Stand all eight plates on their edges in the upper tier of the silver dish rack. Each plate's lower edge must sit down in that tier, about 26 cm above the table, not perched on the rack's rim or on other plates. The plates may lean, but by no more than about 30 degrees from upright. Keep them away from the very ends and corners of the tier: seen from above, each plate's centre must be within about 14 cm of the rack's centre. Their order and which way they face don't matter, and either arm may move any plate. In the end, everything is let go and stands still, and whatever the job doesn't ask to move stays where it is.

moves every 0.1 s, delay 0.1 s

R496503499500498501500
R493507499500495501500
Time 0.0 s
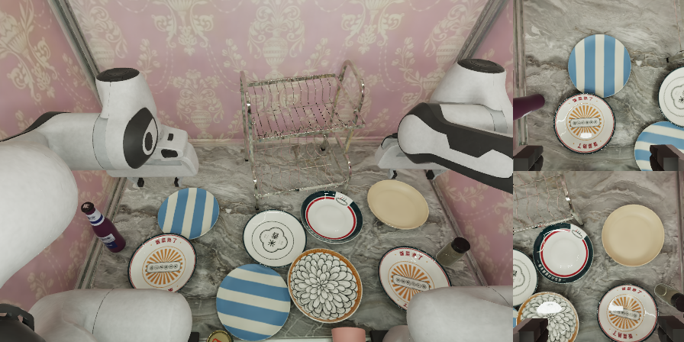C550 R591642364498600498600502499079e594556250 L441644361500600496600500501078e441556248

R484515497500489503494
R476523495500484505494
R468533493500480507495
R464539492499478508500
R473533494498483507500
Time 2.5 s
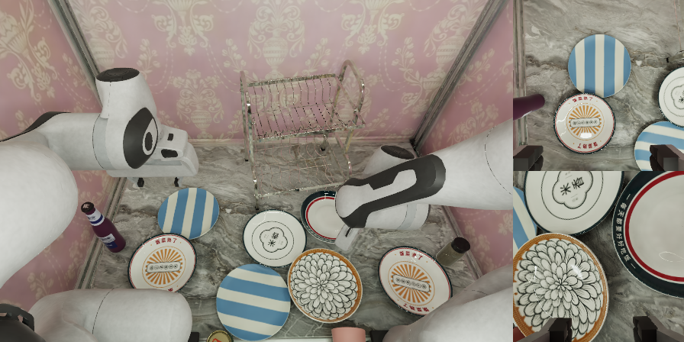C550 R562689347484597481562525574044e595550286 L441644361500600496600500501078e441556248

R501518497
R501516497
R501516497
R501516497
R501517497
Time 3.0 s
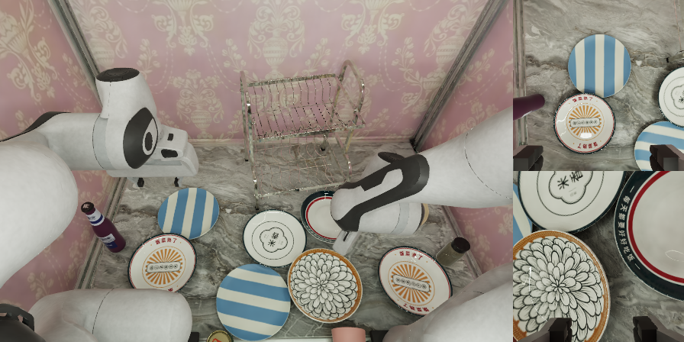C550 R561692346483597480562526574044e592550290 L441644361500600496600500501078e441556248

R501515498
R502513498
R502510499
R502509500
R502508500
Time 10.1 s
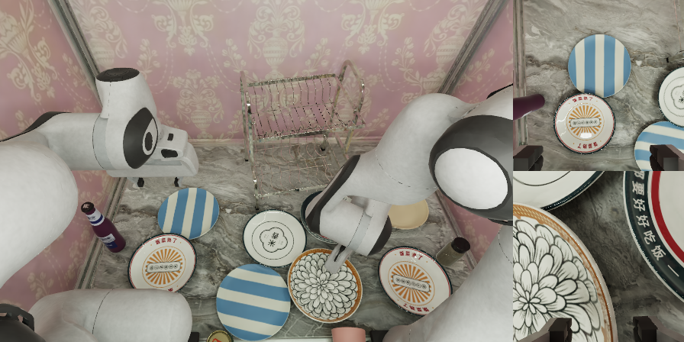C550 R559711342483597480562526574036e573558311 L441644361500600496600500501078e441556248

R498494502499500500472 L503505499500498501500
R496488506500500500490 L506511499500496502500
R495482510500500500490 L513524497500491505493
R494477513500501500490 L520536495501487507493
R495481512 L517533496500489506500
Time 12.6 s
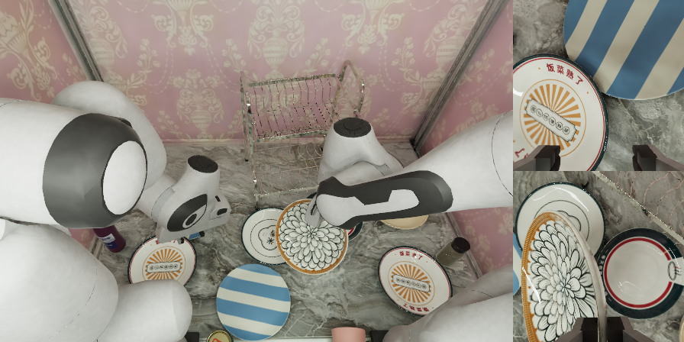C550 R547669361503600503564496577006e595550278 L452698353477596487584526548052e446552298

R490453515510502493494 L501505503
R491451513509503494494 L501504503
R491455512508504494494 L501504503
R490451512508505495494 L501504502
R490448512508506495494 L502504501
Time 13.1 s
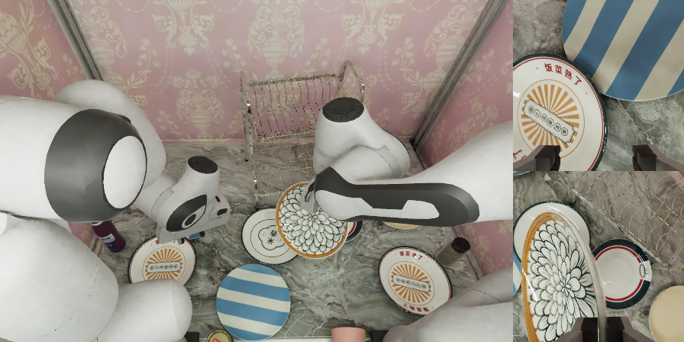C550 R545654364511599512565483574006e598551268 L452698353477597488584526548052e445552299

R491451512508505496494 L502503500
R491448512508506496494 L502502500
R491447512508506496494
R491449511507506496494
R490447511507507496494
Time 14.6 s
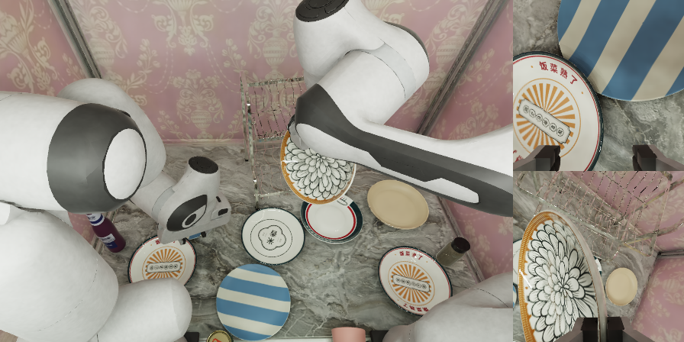C550 R542603368531592526577460549006e597553257 L453699354478597487584526548052e444552302

R492445524506509496494
R490460523504506497494
R491462528504507496494
R492462532503507496494
R494457536504509495494
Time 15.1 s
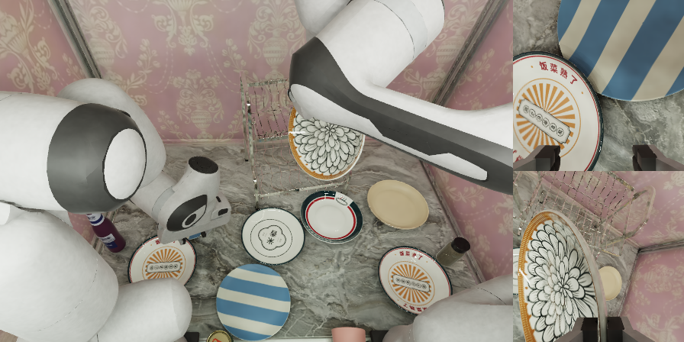C550 R545585371539588528580453538006e594553260 L453699354478597487584526548052e444552302

R492464532503507497494
R495466538503507497494
R499467542504508496494
R503466547504509495494
R499473541503507496494
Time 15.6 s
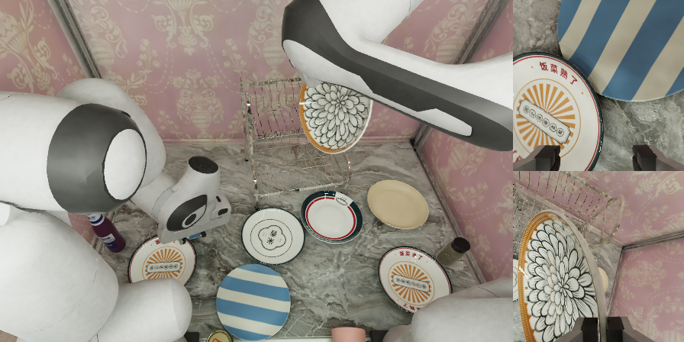C550 R548575378545585528580448529006e590551267 L453699354478597487584526548052e444552301

R500482546503507496494
R501489551504508496494
R504493556505510495494
R505502559504510495494
R505510560504510495494
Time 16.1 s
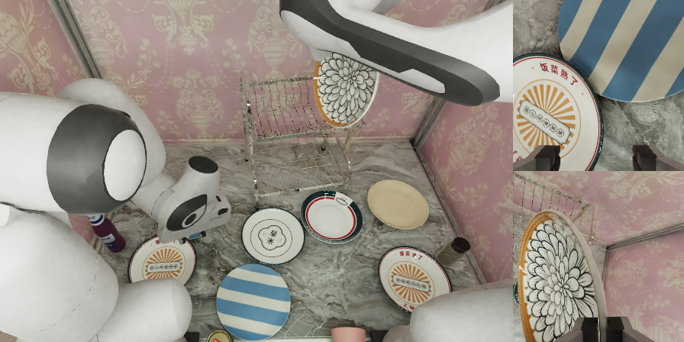C550 R553570390553580526579442519006e587550278 L453699354478597487584525549052e444552301

R503515558503509495494
R502519556503508496494
R501521555503507496494
R500519550503506497494
R499521551504505498494
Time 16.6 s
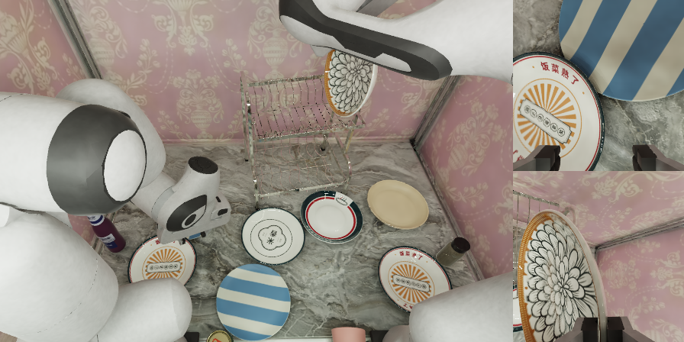C550 R558577405561576521576436509006e584551292 L453699353478597487584526549052e444552301

R498521550504503498494
R497519546504502499494
R496518543503501500494
R495516540
R494514537503499500494
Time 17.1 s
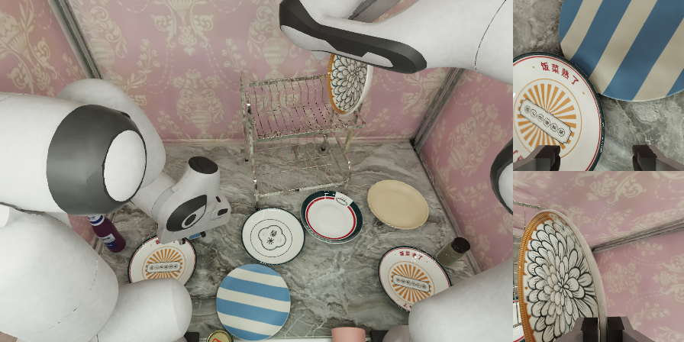C550 R561585416564574519575434504006e583553302 L453699353478597487584526549052e445552301

R494512534503499500494
R493510530503499500494
R493508528503499500494
R493507527503499501494
R494507527503499501494
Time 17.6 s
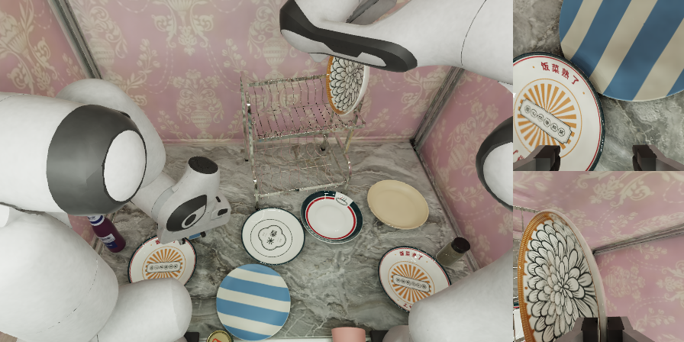C550 R561589421565574518575434505006e582554306 L453699353478597487584526549052e445552301

R494507527503499501494
R494508527503499500494
R494506525503499500494
R493505522503499500494
R493503521504499500494
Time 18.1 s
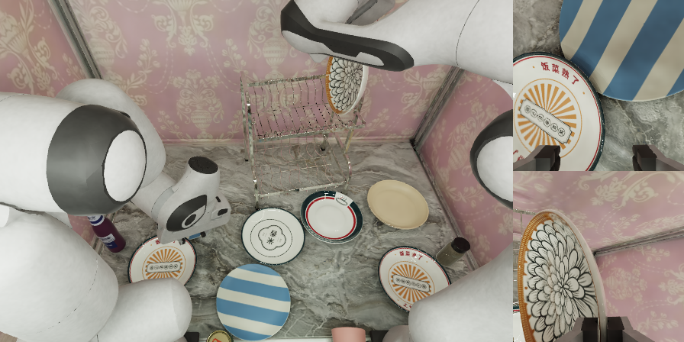C550 R562591424564574518575434505006e582555308 L453699353478597487584526549052e445552301

R492502519504499500494
R493501519504499500494
R493502518503499500494
R493502516
R494502512
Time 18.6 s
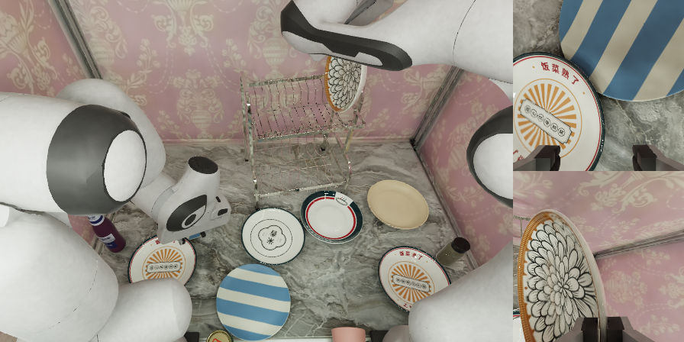C550 R561591427564574520575434504006e582555310 L453699353478597487584526549052e445552301

R495501507
R496500502
R498498498
R501497496
R502498496
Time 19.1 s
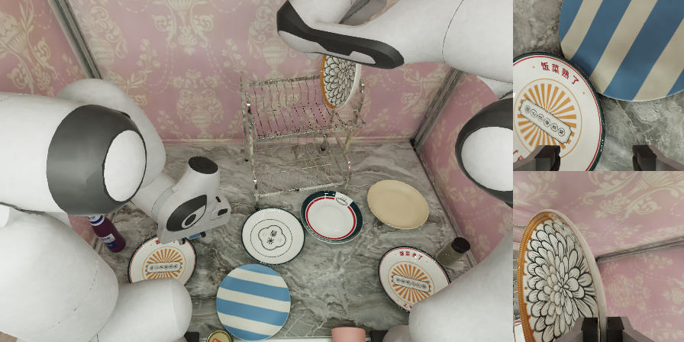C550 R559592430564574521575434503006e581557313 L453699353478597487584526549052e445552301

R503498496
R503499496
R502499496
R501499496
R501499496
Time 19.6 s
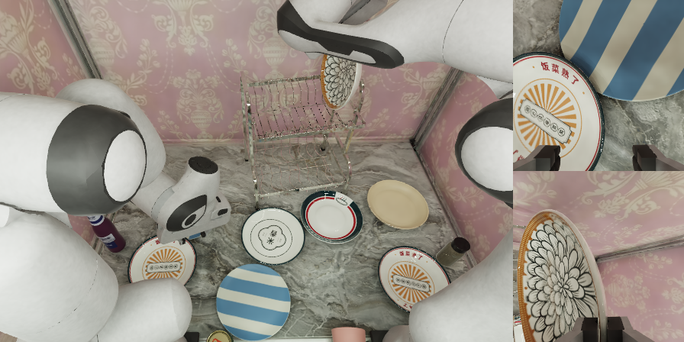C550 R560592430564574521575434503006e581557313 L453699353478597487584526548052e445552301

R501499496
R501499497
R501500497
R501501498
R501502498
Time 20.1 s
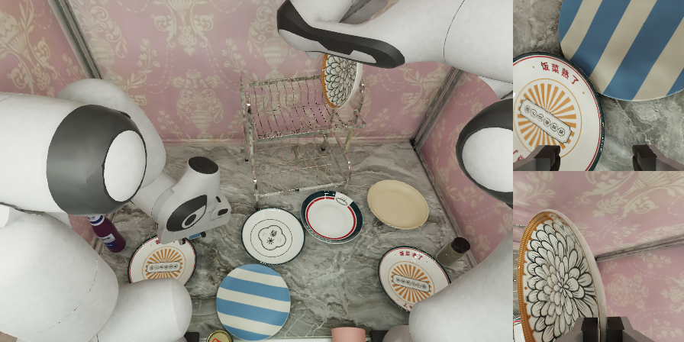C550 R560591429564574521575434503006e581557313 L453699353478597487584526548052e445552301

R501502498
R500502499
R500501499
hold
hold
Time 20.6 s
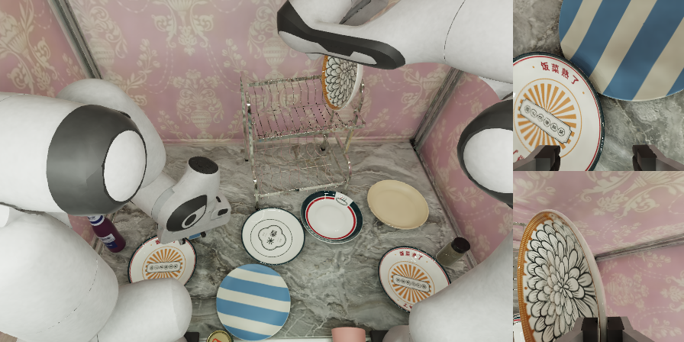C550 R560592429565574521575434503006e581556312 L453699353478597487584526548052e444552301

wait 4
R501504501 L498506500
R502508501 L497511500
R504514501500501501494 L495519499
R505518500 L495527498499497498500
R505520500 L497533498499496497500
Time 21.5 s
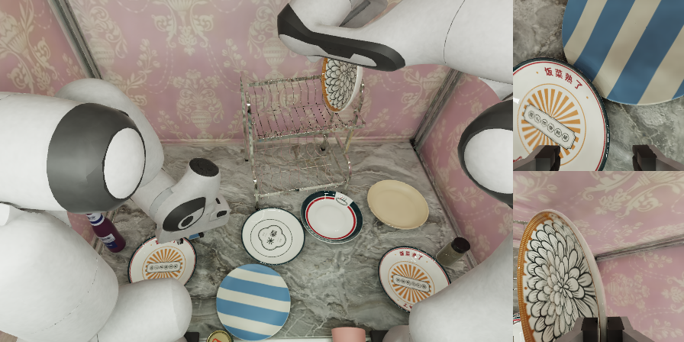C550 R560594429565573521574433504006e581556312 L451700353474596489584528547052e444553302

R504519500 L500535498498496495500
R503514499 L503530500498496495500
R501512499501502501494 L504527502498497495500
R500511499502502501494 L505523502499497496500
R499510499502502501494 L505521502499497497500
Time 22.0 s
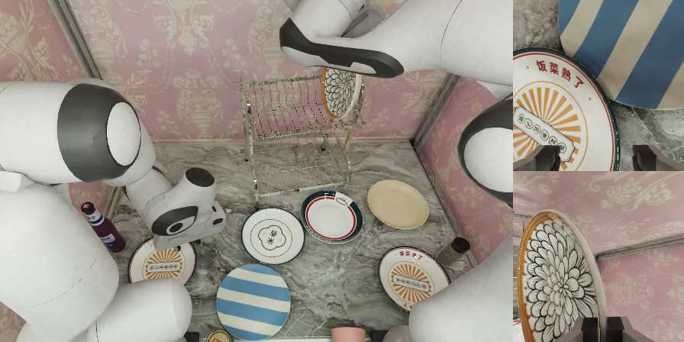C550 R561600429565573520574433504006e582556312 L448707352475596488584527547052e439556312

R499508499 L506517502499497497500
R498506499 L506517502499498497500
R496506499 L505518501500498497500
R495505499 L505518501500498497500
R494505499 L505518500499497497500
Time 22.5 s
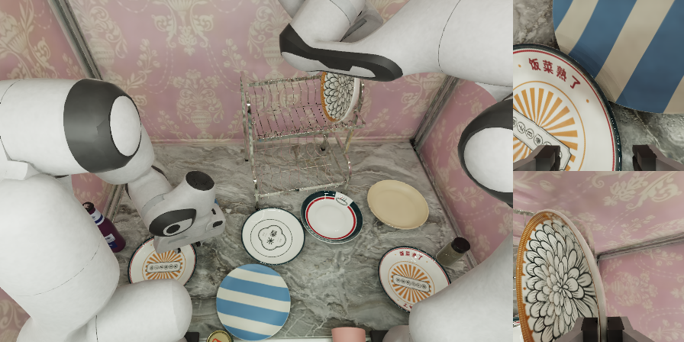C550 R561603428565573520574433503006e582556312 L447710351475596488584527547052e438558316

R493505499 L505517500499497497500
R494504499 L506515501499497497500
R494503500 L506513502500498497500
R495503500 L506512502500498497500
R496502500 L506511502500498497500
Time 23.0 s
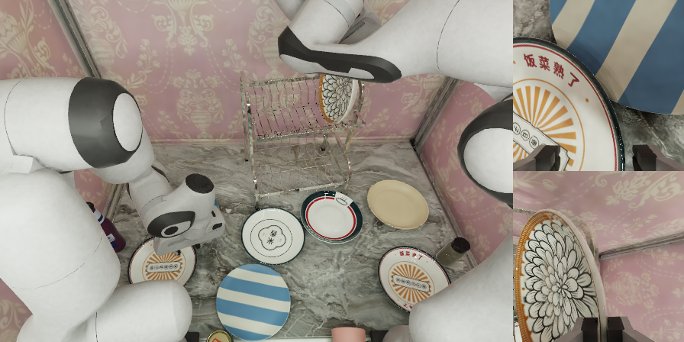C550 R560604428565573520574433503006e581556312 L447712351475596488584528547052e437559318

R496502501 L506511502499497497500
R496502501 L505510501499498497500
R496502501 L504508501
R497502501 L502505501
R499502501
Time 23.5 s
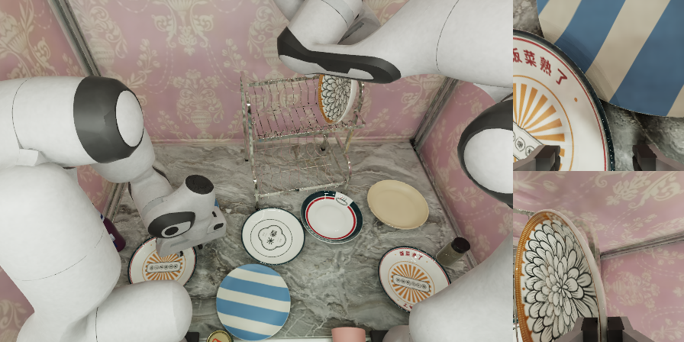C550 R559604428565573520575433502006e581556312 L449715351478597487584525549052e436561321

R499501502
R500501502 L499498500
R500501502 L499498500
R500501502 L499498500
R500501502 L499498500
R500501502 L499498500
L499498500
L499498500
L499498500
L499498500
R500500502499500501514 L499498500500500500460
R499500502499500501514 L499498500500500500460
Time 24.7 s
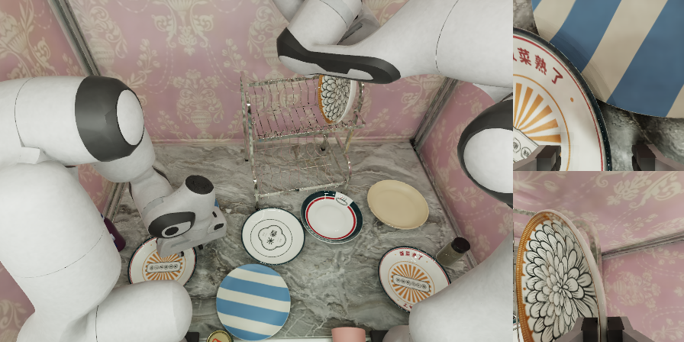C550 R559604428565573520575434502006e581556312 L449715351479597487584525549043e436561322

R495494501499500501513 L499492504500500500465
R491489499 L500485507500500500482
R488479493498499501500 L500478511500500500482
R488469487497498502500 L500472514500501500482
R490472486496498502500 L499472512
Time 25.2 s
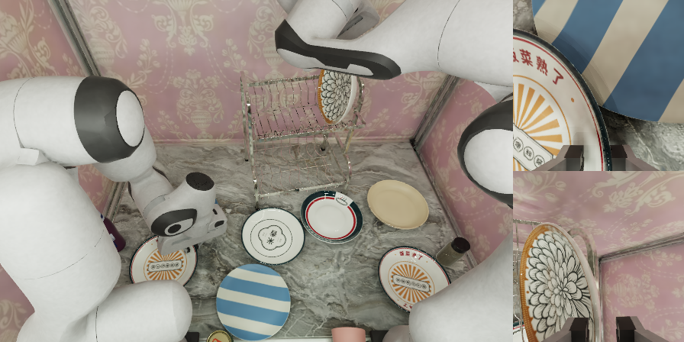C550 R557599428564574522576435500019e581556312 L450714353479597486583525550017e437561321

R503472479494495504500 L497471511
R515474472493493507500 L495471510501502501485
R526473466493491508500 L494471510501502500486
R525480470495493507500 L494476506501502500487
R533493471495491508505 L494475507
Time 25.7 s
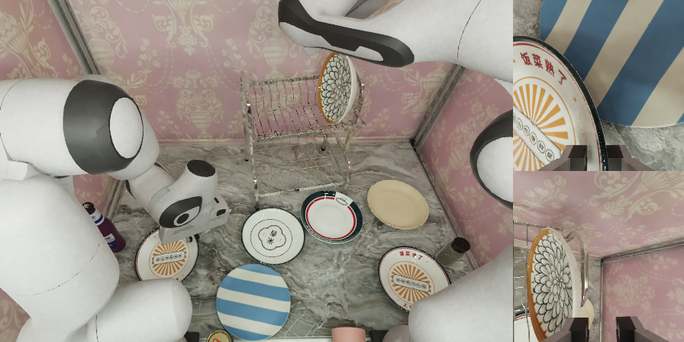C550 R558587425558578524579439507019e583554307 L451707358479597487583524551013e439557315

R538508471494489509505 L494474507
R545517471493487510500 L494471508
R538517473494491508500 L494475506
R537521473494491508500 L494473507501503499490
R535525474494490509500 L494472507501502498491
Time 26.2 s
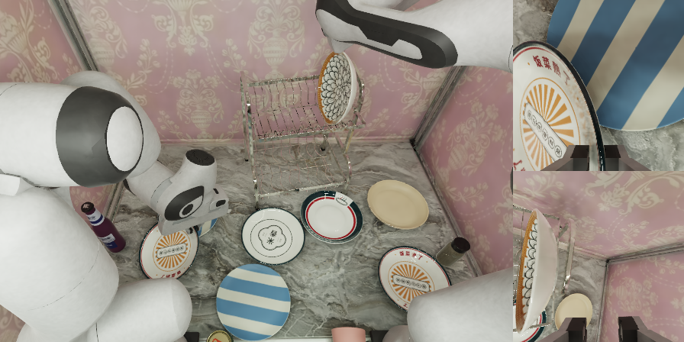C550 R571586421547584526583447519022e587551295 L451702362480597487583524551010e441555309

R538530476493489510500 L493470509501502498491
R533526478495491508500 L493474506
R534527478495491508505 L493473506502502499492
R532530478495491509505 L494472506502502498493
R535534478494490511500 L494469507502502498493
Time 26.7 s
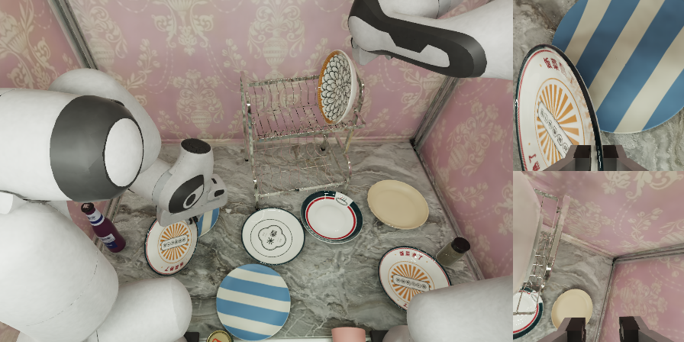C550 R583593418538589526584455531025e590550288 L451696366483598489583520551007e443553304

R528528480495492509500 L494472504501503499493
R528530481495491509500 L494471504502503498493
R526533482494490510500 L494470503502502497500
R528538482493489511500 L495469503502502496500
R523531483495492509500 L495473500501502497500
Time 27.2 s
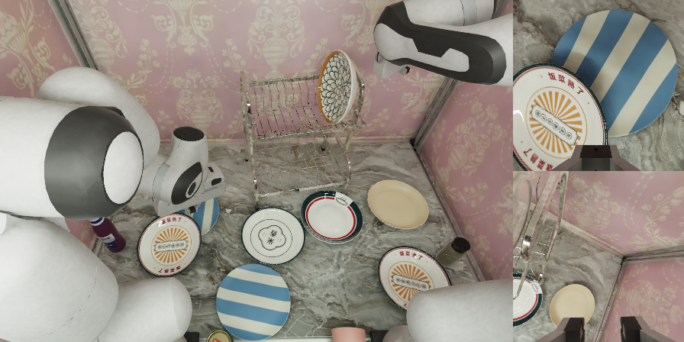C550 R596604416527594522583466543026e592550285 L451688372488599493584514552000e444552299

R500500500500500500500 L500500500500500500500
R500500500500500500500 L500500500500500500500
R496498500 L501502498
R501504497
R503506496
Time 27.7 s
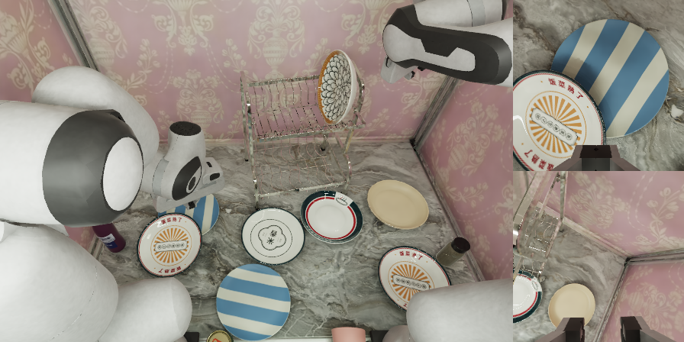C550 R597605417525594523583467545026e593550285 L451687373489599493584513552000e445551297

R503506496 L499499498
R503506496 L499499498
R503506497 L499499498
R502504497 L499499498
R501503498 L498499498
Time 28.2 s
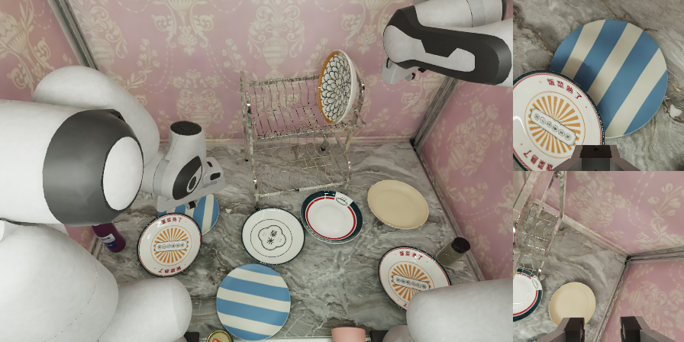C550 R598606416525594522583468545026e593550285 L451687373489599493585513552000e445551297

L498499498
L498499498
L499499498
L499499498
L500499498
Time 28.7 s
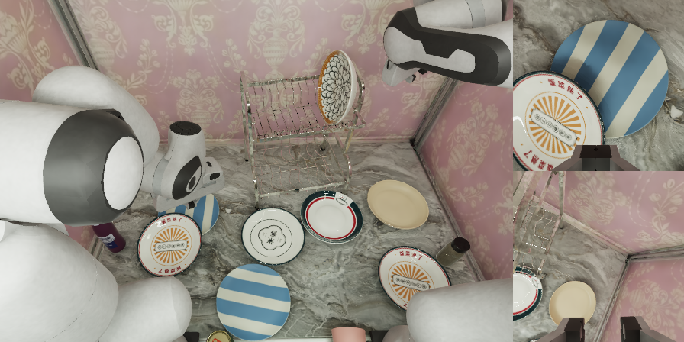C550 R598607416525595521584468545026e593550285 L451687373489599493584513552000e445551297

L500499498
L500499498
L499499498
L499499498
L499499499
